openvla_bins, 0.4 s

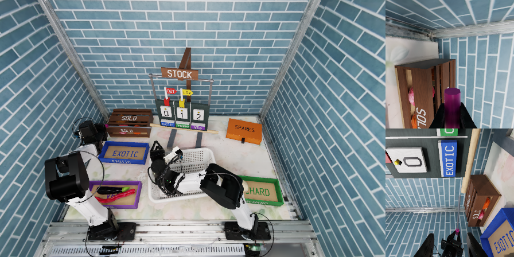R -178 85 821, -24 -74 63, 0 65 76, 40. L -520 -12 948, -25 -44 86, 0 -89 -46, 18. Camera 893, 1 -64 -76

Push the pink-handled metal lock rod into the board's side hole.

128 128 128 128 128 128 109 130 118 144 160 131 127 0
